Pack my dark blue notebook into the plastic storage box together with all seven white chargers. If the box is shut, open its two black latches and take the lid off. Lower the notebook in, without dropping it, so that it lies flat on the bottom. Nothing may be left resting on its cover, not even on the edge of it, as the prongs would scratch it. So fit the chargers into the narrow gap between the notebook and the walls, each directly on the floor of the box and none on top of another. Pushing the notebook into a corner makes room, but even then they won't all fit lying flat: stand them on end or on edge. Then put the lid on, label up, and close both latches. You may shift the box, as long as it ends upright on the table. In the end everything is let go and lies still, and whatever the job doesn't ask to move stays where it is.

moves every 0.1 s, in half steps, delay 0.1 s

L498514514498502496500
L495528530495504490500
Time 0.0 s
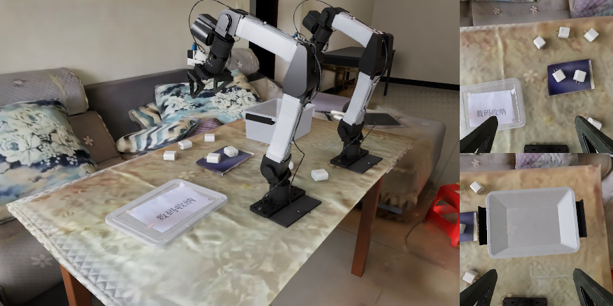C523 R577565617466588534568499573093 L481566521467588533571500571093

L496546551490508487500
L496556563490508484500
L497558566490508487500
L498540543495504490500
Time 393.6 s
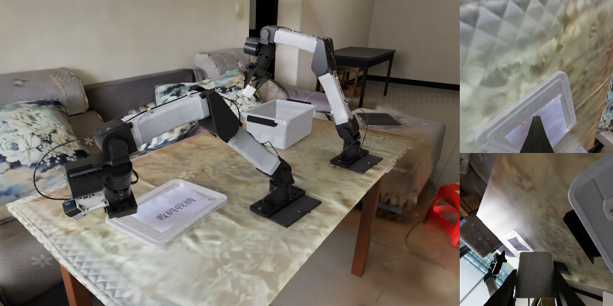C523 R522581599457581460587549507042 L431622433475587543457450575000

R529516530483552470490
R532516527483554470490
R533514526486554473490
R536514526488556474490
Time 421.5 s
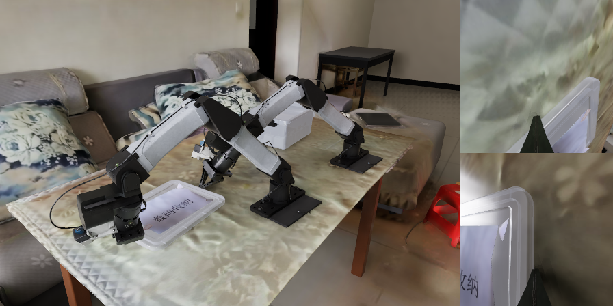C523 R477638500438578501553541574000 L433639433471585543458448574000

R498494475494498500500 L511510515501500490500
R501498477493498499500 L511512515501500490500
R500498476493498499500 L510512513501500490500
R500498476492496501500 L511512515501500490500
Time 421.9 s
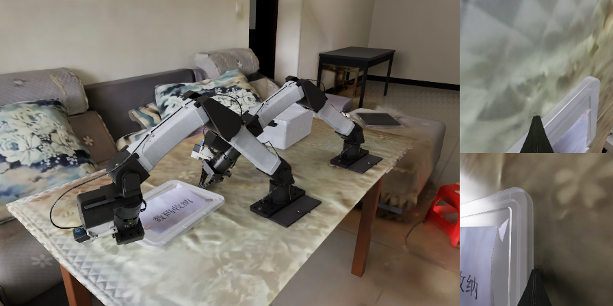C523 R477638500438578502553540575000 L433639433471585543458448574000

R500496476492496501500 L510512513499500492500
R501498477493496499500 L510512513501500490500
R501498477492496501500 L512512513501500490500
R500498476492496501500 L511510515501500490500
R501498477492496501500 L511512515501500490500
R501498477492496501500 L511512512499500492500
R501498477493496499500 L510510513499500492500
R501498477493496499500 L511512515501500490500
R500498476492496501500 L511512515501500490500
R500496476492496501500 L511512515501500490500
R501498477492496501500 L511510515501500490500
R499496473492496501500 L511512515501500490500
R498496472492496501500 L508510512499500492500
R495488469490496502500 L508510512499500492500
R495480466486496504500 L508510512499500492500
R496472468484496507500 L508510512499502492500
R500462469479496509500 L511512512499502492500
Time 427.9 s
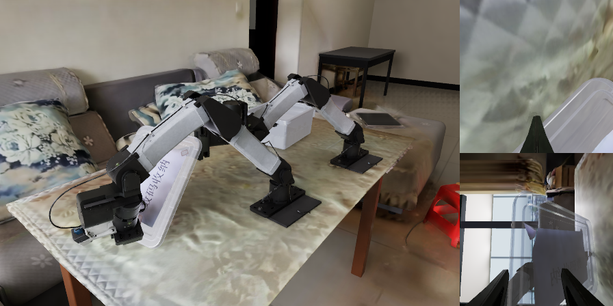C523 R461588478408498462498600498064 L432639433470586542458449575000

R512466489496490502500 L513510519502502491500
R512466492496492502500 L514512517502502491500
R512466492497492503500 L514510517502502491500
R512466492497492503500 L514510517502502491500
R512468492497492503500 L514510517502502491500
R512466492497492503500 L513510519502502491500
R512466492497492503500 L514510517502502491500
R512468492497492503500 L514510517502502491500
R512466492497492503500 L514512517502502491500
R512466492497492503500 L513510519501502490500
R512466495497492503500 L514510517502502491500
R512462495497492503500 L513510519502502491500
R515460497497492503500 L513510519502502491500
R516456500497492503500 L513510519502502491500
R516456500497492503500 L513510519502502491500
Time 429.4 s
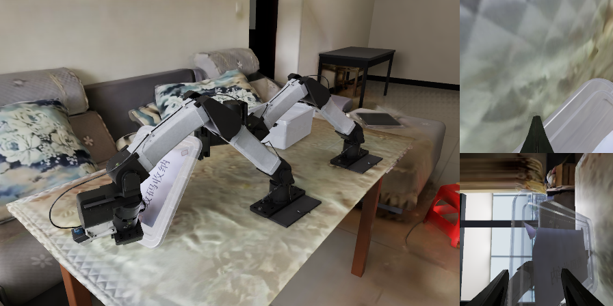C523 R462588478408498461499600498064 L432639433470586542458449575000

R514456502497494503500 L511510518502502491500
R512458502496494505500 L513510516502502491500
R510452503495496506500 L511510515502502491500
R510450503495496506500 L511510515502502491500
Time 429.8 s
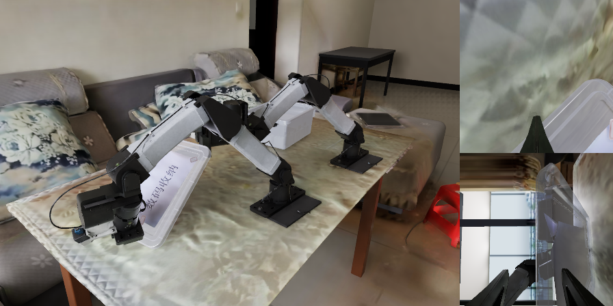C523 R462589477408499460500600499064 L432639433470586543457448574000

R510450503495496506500 L510510513501502493500
R510450503495496506500 L508510512501502493500
R510450503495496506500 L508510512501502493500
R510450503495496506500 L508510512501502493500
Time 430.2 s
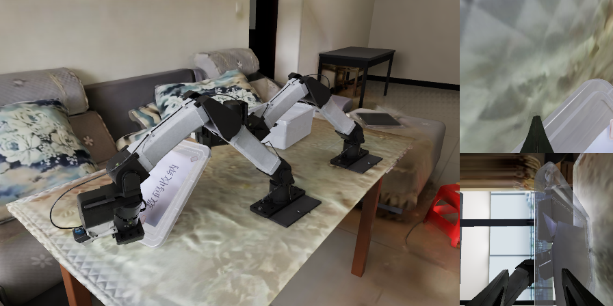C523 R462589477409500459500600499064 L433639433471586543457448574000

R509452502495496506500 L507510511500502494500
R505460504496498505500 L507510511500502494500
R502478504 L505510510
R499492504 L505510510
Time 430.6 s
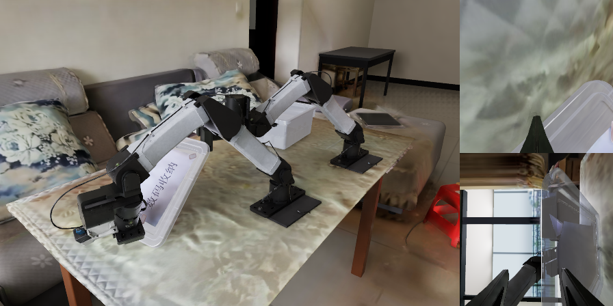C523 R464583477409496458497600498064 L433639434471585543457448574000

R499498504 L505510510
R499498504 L505510510
R499498504 L505510510
R499498504 L505510510
R499498504 L505510510
R499498504 L505510510
R497498503 L505510510
L505510510
L505510510
L505510510
R499500502504500498500 L505510510
R499500502510500495500 L505510510
R497508503520500488491 L505510510
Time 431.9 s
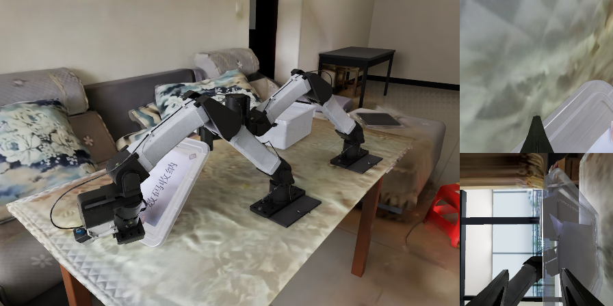C523 R464584477409500458501600499064 L433639434471585543457448574000

R497512503530498486491 L505510510
R496510502536498486482 L505510510
R496500502539498488482 L505510510
R496500505540498490482 L505510510
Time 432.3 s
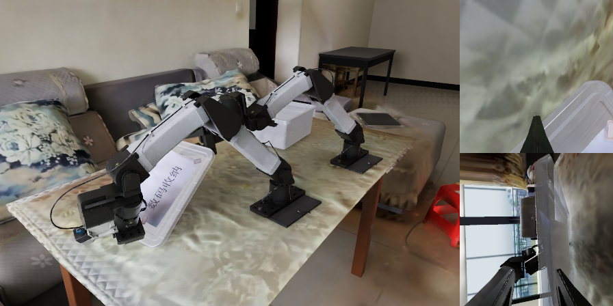C523 R465595478412525459520596518041 L433639434471585543457448574000

R495504506540498490486 L505510510
R494506508539498491486 L505510510
R489512509538500493491 L505510510
R487518510529502496500 L500506506
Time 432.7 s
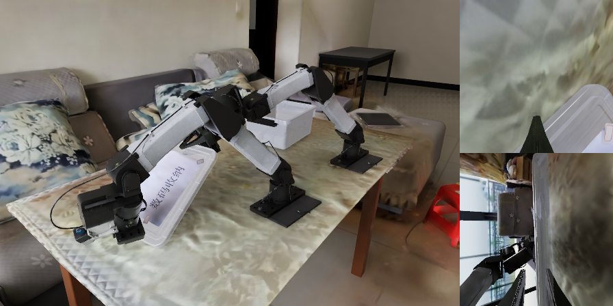C523 R467596480418544463530588537022 L433639434471585543457448574000

R482526508524504500500 L497502503498502496500
R482540506518504500491 L491494492
R482548506514504499491 L480486477
R483554504513504498488 L475458468
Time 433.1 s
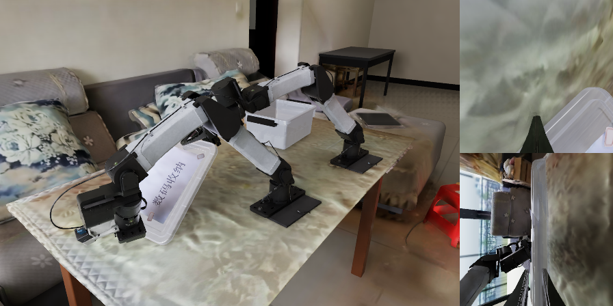C523 R468594481418545465530586541013 L434639435476586545455449573000

R485560505513504498490 L471432463492500506500
R486560507513504498492 L467404461490500512500
R488560508513504498493 L464388462490500518500
R488560508513504498495 L470412467491500516500
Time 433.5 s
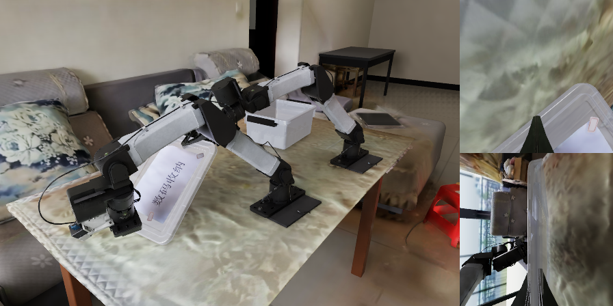C523 R468594481418545465530586541008 L433629433480587545453451574000

R491554511513504498495 L475436471493500515500
R493546515510504498494 L481450476495500512500
R499534523508504499494 L483462477495500512500
R508520528506504500494 L481468479494500513500
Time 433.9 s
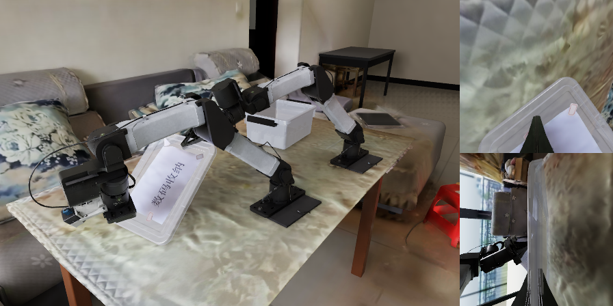C523 R468594481418544465529587541008 L431623432479587545454451574000

R515504534503504503494 L484472479494498513500
R514490539500502503494 L487474481495498512500
R505488531 L487476481495498512500
R504480527498502506494 L487476481495498512500
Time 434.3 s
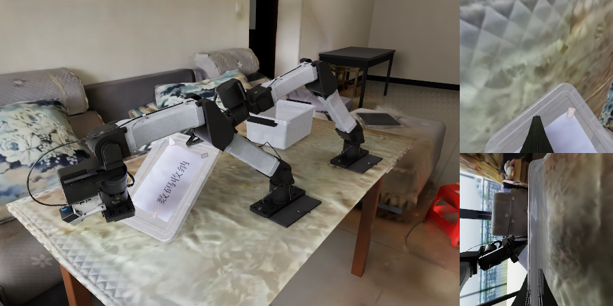C523 R471594485418545465530586541008 L431623432479587545454451574000

R504476520498502509494 L487476481495498512500
R507468516496500507494 L489476482495498512500
R503464515495500509494 L489474482495498512500
R500462516495502509494 L489474482497498510500
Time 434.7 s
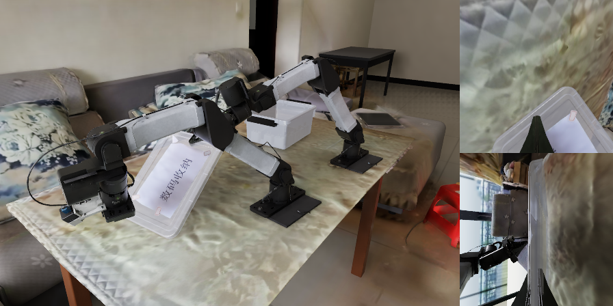C523 R473593488417544465529587540008 L431623432479587545454451574000

R500464516495502509494 L489474482497498510500
R501468514495502509494 L487474481495498512500
R498472512495502509494 L486474483495498512500
R498476509496502507494 L487476481495498512500
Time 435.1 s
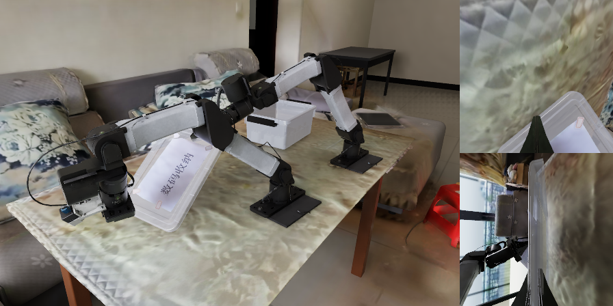C523 R473591489416542465528588539008 L431623432479587545454451574000

R495480506498502506494 L487474481495498512500
R495482506498502506494 L490474484495498512500
R493482505498502506494 L492474485495498512500
R493482505498502506494 L493474486497498510500
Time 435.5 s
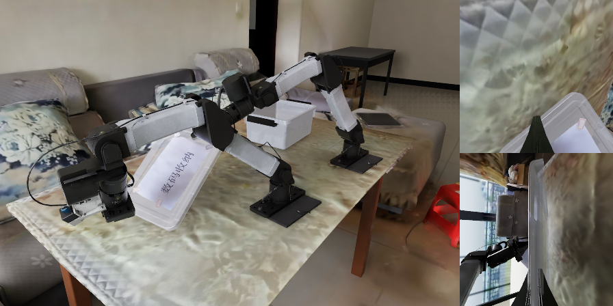C523 R474590490416542465527588539008 L431623432479587545454451574000

R493482505498502506494 L493472486497498510500
R493482505498502506494 L490468484495498512500
R493482505498502506494 L490470484495498512500
R495482503 L490470484495498512500
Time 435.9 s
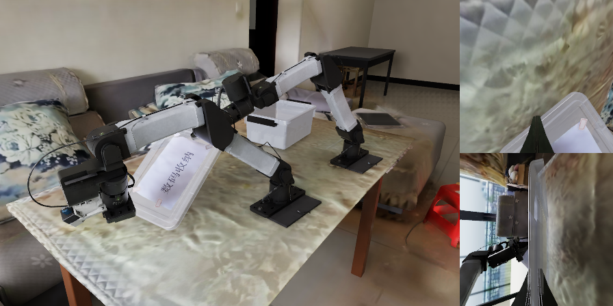C523 R473590490416541465527588538008 L431624432480587545454451574000

R497486503 L490468484495498512500
R499488502 L490468484495498512500
R497490500 L490468484495498512500
R497492500 L490470484495498512500
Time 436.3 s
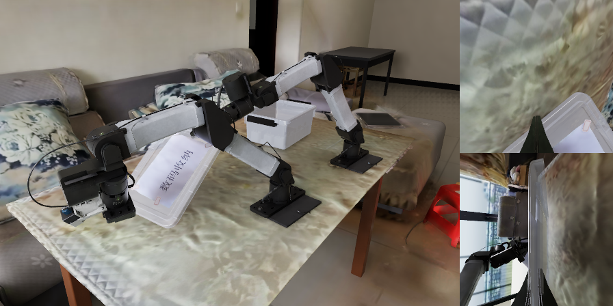C523 R473589490416540465526589538008 L431624432480587545454451574000

R497494500 L489470482495498512500
R497492500 L489470485495498512500
R497492500 L489470485495498512500
R498494499 L490470487495498512500
R498494499 L490470484495498512500
R497494500 L492470485495498512500
R497494500 L490470487495498512500
R498494499 L490470487495498512500
R498494499 L492470485495498512500
R494492516496500502494 L492470485495498512500
R490490531493502502494 L492470485495498512500
R483490557489504501494 L492470485495498512500
R479490574486504498494 L490470487495498512500
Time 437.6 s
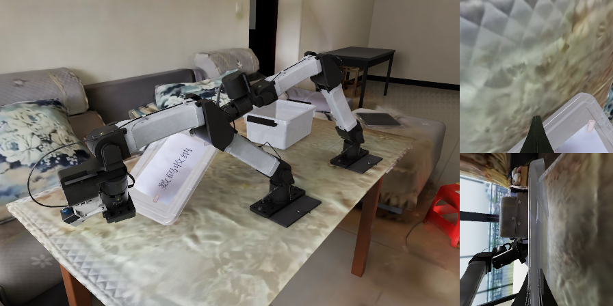C523 R471588494415538464525590535008 L431624432479587545454451574000

R483492569484502497494 L492470488497500510500
R487492568484502497494 L494470492498500509500
R491490563483500499494 L491470495497500510500
R494492556483498499494 L491474495498500509500
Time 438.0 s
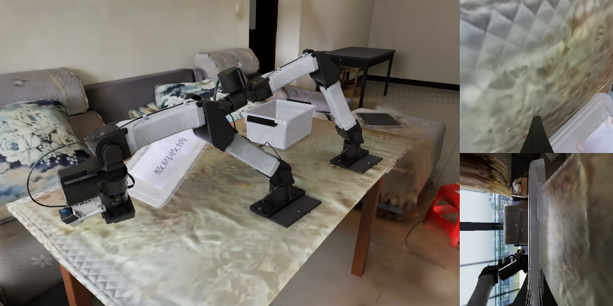C523 R468586509413536466528592528008 L431623431478587544454451574000

R495492561483498499494 L489468509499500510540
R497492568483500499494 L485460521501500511540
R498494561483500499494 L484456531504498511540
R502492559483498499494 L476446550505498512525
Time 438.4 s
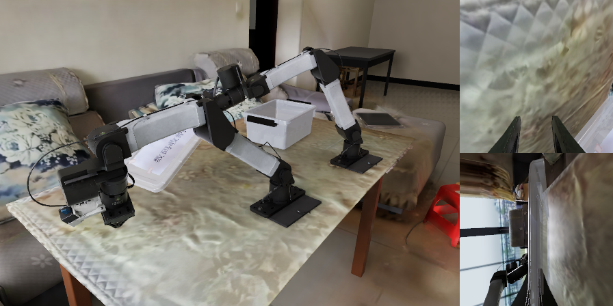C523 R466585522412533466528594519008 L431622431477587544455450574049

R504492556483498499494 L466440574508498515515
R506492558483498499494 L460436590510498516500
R504494538487496500494 L470444569510496513500
R507496538487496500494 L477444567511496512500
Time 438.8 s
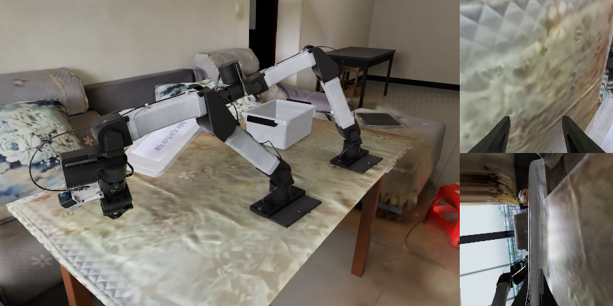C523 R466583534411530465528595512008 L426617442472584546458447573063

R511496543487496500494 L477446573514496512500
R512496550484496500494 L478442581515496513500
R509496539489498501494 L482446571512498510500
R512496542487498500494 L485442576515498510500
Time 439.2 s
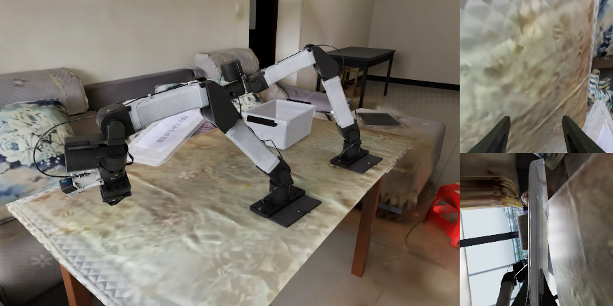C523 R467582544411527465527596506008 L423613451469581549460442571063

R515496547487498500494 L488442579515498510500
R518496552484496500494 L490440589518498510500
R514496539490496499494 L493448573515498510500
R516498540488498498494 L496446576516498509500
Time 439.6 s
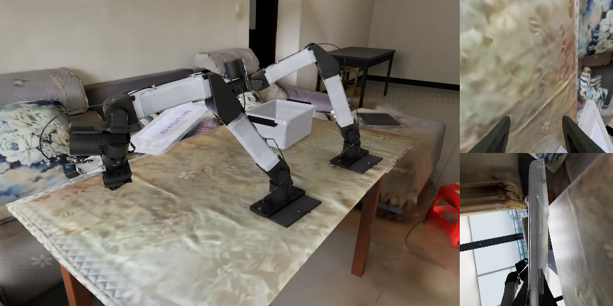C523 R469580554410524465526597500008 L421608462465577553462437567063

R519498542487496500494 L501446579518500507500
R524498549486496501494 L502442591520500507500
R519500537489496501494 L502448575518502507500
R522500539488496498494 L507448575518502507500
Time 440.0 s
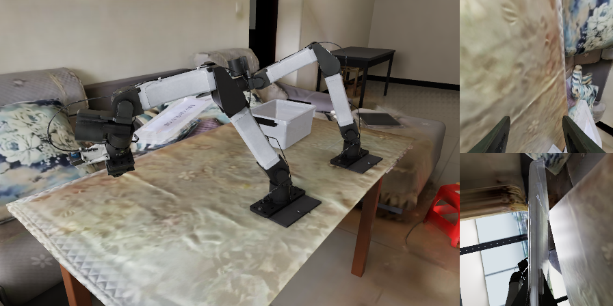C523 R472579563409521465524597495008 L420603473464573558464432563063

R525500542488496498494 L512448576520502507500
R529498546487496500494 L517444588522504505500
R521500534489496501494 L513450574519504506500
R525500535489496501494 L517448575519504506500
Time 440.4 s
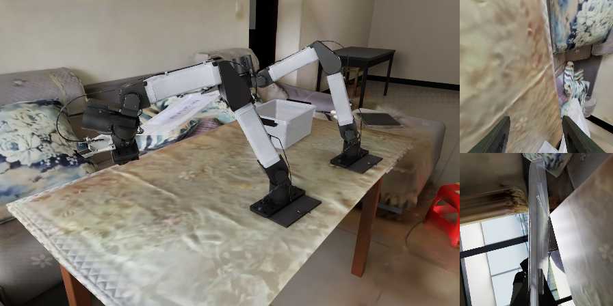C523 R476577572408518465523597490008 L422598483463568564467426559063

R530502539487496500494 L523450578520504504500
R536502544486494498494 L530448588521506503500
R527502533490496499494 L526452572519506503500
R530502533490496499494 L530452570520506501500
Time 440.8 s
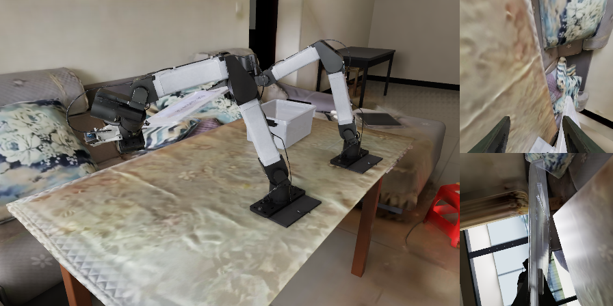C523 R481576581407515466522596485008 L424594494463562569470422555063

R535504535490494499494 L534454571523508501500
R542504541487494500494 L541452585524510500500
R531504532490494499494 L534456568520508501500
R533506529488496498494 L539454568518508500500
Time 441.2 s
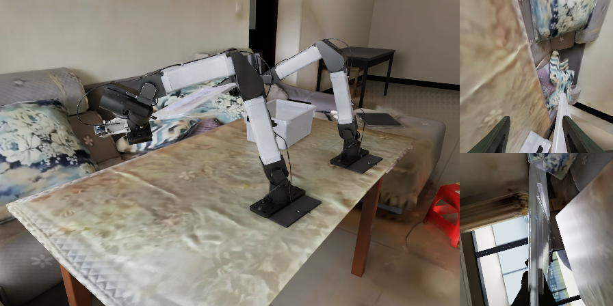C523 R487575590407513466520596481008 L429590504466556575472417549063

R539506531488494498494 L545456567520510498500
R547506535487494500494 L553454579523512498500
R535506527490494499494 L543460563520510498500
R538508527488494498494 L549460560520510496500
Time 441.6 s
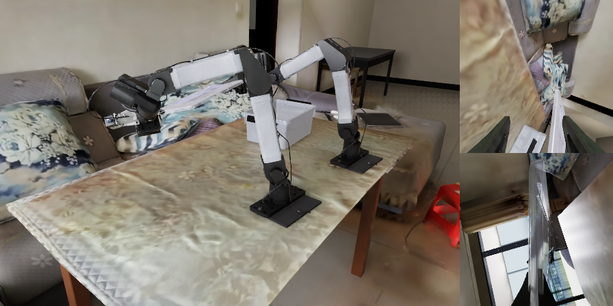C523 R494573597406510466518596478008 L434586514469550581475414544063

R543510526488494498494 L556462561521512494500
R551508530487494500494 L565460571524516494500
R537508524488494498494 L551464557520514496500
R539510522490494497494 L557464554520514496500
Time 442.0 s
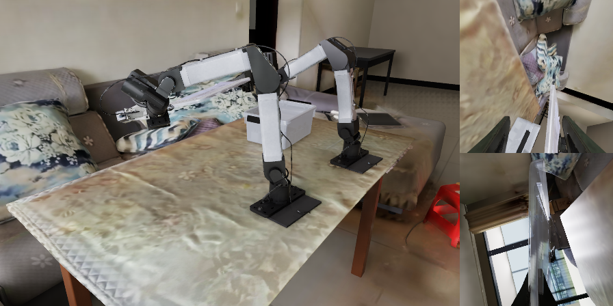C523 R501572603406507466516595474008 L442582523474544586475411539063

R544512522490494497494 L564466555521514494500
R553512524488494498494 L577464563521518491500
R540510518490494499494 L561466549518514492500
R534514513490494497494 L562468545518516492500
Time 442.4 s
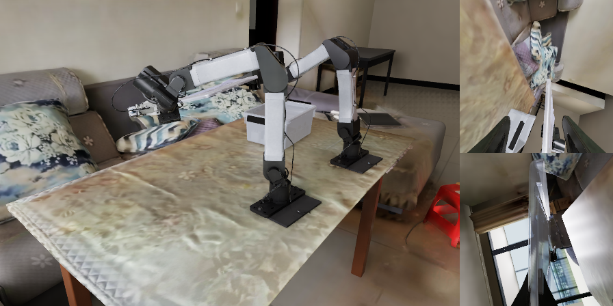C523 R509571609406504467514595472008 L450579531481538590476409533063

R532516509488494495494 L570472544519518490500
R536516510490494497494 L585472551520522488500
R525514508491494498494 L566472540515516492500
R526516509491496495494 L569472536516518490500
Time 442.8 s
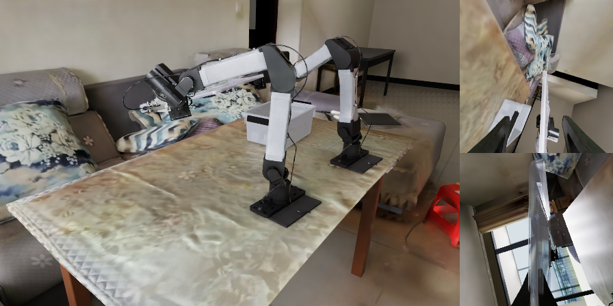C523 R514571611406503466514594470008 L460576537489532594476407529063

R526518506491496495494 L571476534516518490500
R526518506491496495494 L569480533515518489500
R522518508491496495494 L565480529512518489500
R517518504491496495494 L557482522511516491500
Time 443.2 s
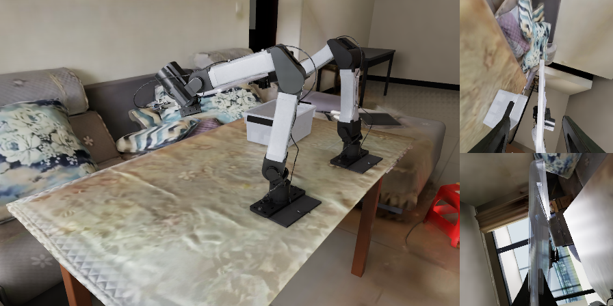C523 R518571613406503466514594469008 L468574542496527596475407525063

R515518505493496496494 L550484519509514492500
R507518501493496496494 L545484515509512492500
R503518500493496496494 L539486512508512494500
R500520497493496496494 L536488513507510495500
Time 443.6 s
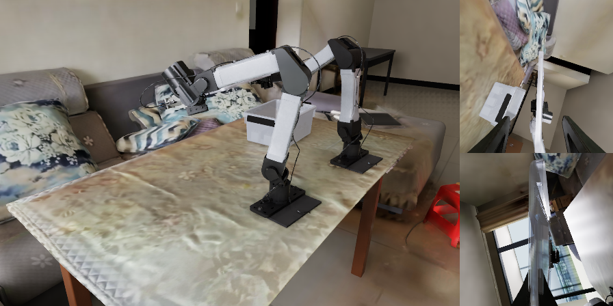C523 R520570614406502465514594468008 L474573544501524597473406523063

R498520499493498496494 L533488510507510495500
R500522500491498495494 L529490509505508497500
R499522502492498494494 L525490508505508497500
R499520502494498495494 L523490507505508497500
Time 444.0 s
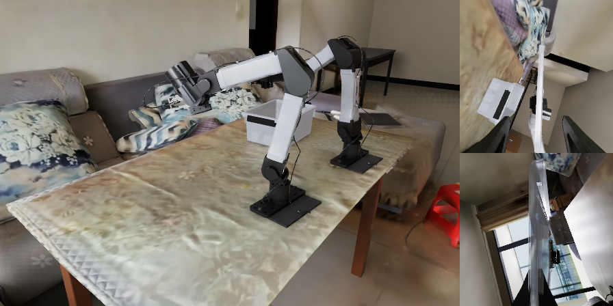C523 R520570613407502465514594468008 L476573545503522597473406522063

R499520502494498495494 L518488507504508498500
R499518502494498495494 L512486508504506498500
R497518500494498495494 L512486508503506500500
R496518502495498496494 L510486506503506500500
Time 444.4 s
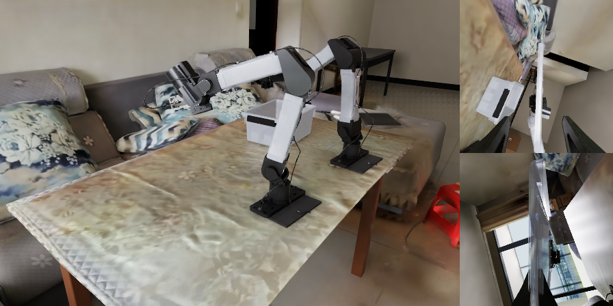C523 R521571613407502464514593467008 L477573545504522597472407522063

R497518503495498496494 L510486506504506501500
R496518502495498496494 L510486506504506501500
R496518502495498496494 L510486506504506501500
R496518502495498496494 L510486506503506500500
R496518502495498496494 L510486506503506500500
R496518502495498496494 L509486505504506501500
R497516503495500496494 L509486505504506501500
R497516503495500496494 L510486506504506501500
R497516503495500496494 L509486505504506501500
R497516503 L509486505
R497516503 L509486505
R496520505495500496494 L510484506504506501500
R496522505494500495494 L512482508504506501500
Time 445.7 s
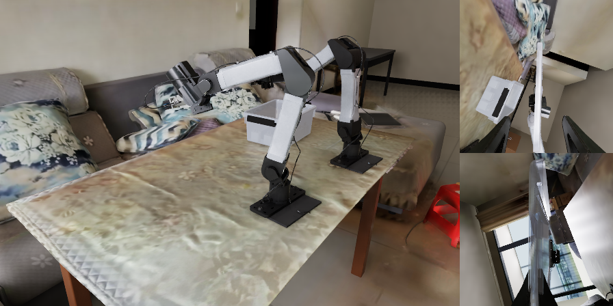C523 R521571613407502464515593467008 L477572545505521598472407522063

R496520505495500496494 L509484508504506501500
R496520505495500496494 L508484506
R496516505 L505488504503502503500
R497512503497500497494 L503490503
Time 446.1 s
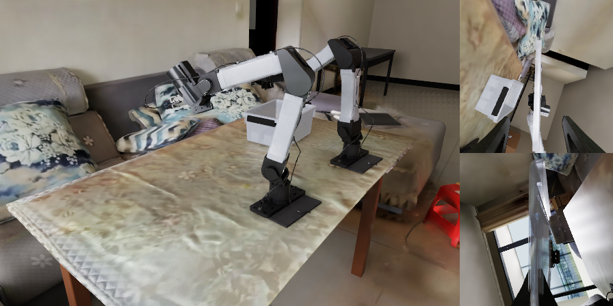C523 R521571613407502464515593467008 L477572546506521598472406521063

R497512503 L503492503
R497512503 L506494502
R497512503 L506494502
R497512503 L506494502
R497512503 L506494502
R497510503 L506494502
